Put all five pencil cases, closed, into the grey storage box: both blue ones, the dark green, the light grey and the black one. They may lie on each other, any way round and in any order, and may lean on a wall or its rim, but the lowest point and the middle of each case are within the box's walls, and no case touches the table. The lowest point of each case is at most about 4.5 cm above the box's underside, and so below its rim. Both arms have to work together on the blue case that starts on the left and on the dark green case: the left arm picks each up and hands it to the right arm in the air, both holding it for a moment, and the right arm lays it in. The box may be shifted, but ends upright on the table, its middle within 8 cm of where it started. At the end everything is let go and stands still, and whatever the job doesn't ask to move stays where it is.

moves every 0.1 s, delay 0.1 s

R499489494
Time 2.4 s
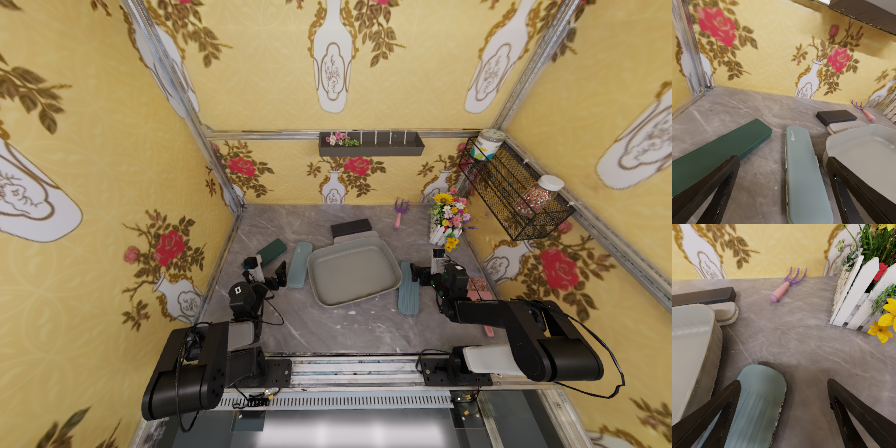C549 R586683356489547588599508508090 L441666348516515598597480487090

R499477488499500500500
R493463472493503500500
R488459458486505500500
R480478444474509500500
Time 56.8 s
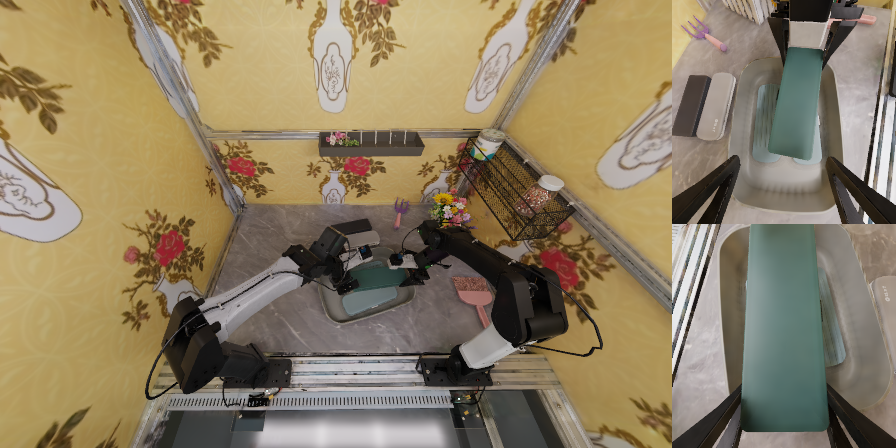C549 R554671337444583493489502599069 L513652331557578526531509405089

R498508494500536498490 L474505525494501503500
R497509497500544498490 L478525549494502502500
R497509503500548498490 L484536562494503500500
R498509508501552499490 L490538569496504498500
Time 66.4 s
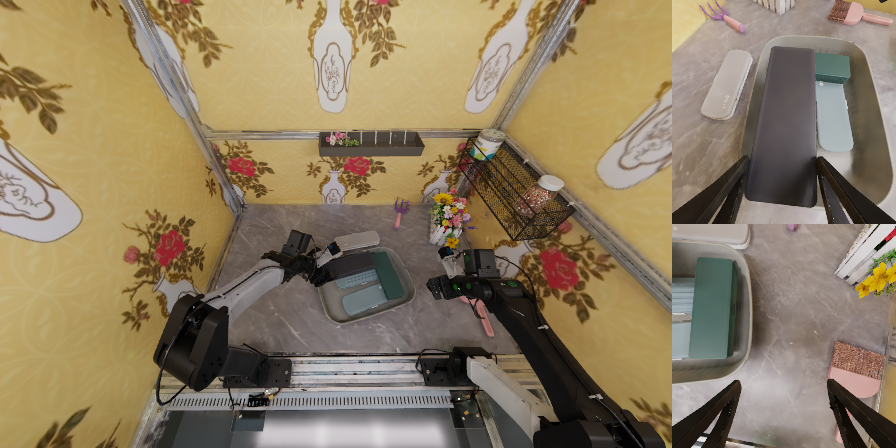C549 R588665328492587549597496524090 L495667341565571527537501407068

hold
hold
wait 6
L499513500
L498528499499502499490
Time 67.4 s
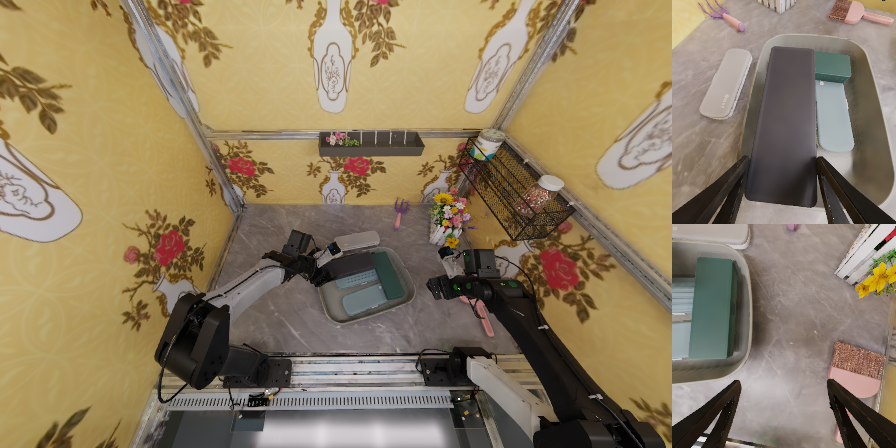C549 R588665328492587549597496524090 L496668342565571527537501407068

L497540498
L496547496
L497537497
L499526500503501499490
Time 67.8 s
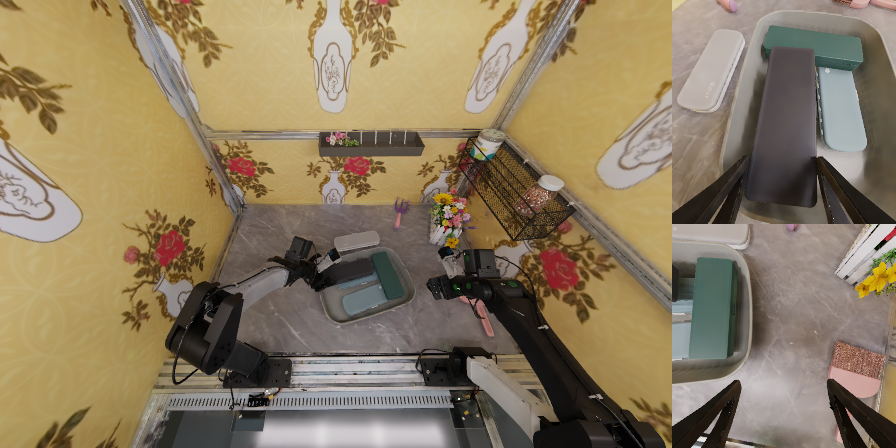C549 R588665328492587549597496523090 L495679341565573524537497407068

L500517501504501498490
L499516500503501498490
L499513498
L498509497
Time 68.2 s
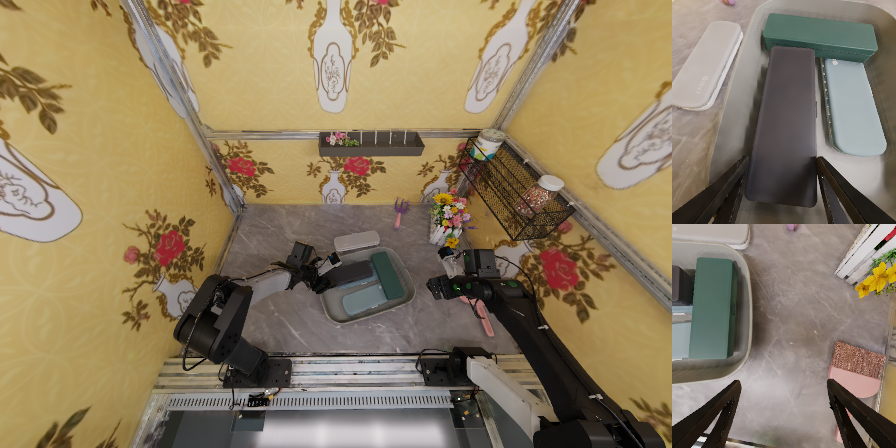C549 R588665328492587549597496523090 L495685342565571525537499407068

L498505496500501500514
L497504495500501500510
L497504495500501500509
L497503495
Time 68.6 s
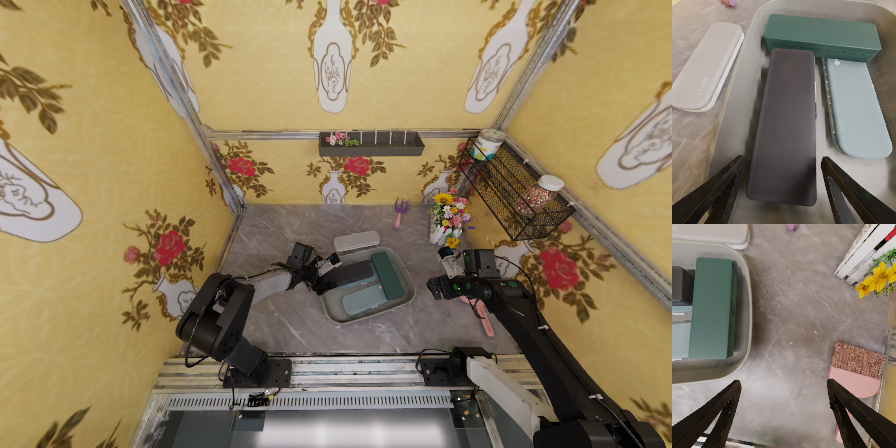C549 R588665328492587549597496523090 L496685343566570526537500407078

L497503495
L497501497
L497486497
L497471497
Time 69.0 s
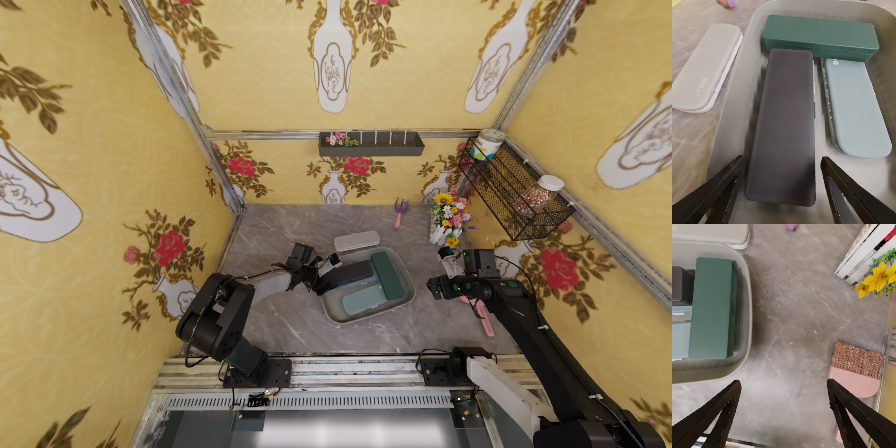C549 R588665328492587549597496523090 L496685342566570526536501407078

L501460510499501503500
L504454524500502504500
L509465546498505510511
L510485557493506515511
